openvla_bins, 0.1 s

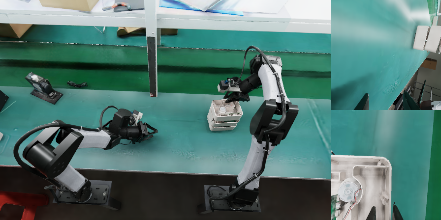R 284 -50 893, -52 44 73, -8 -88 47, 18. L -58 109 902, 81 9 58, 52 -55 -65, 38. Camera 884, 1 -51 -86

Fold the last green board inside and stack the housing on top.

129 125 121 134 128 128 103 128 128 128 128 128 128 108
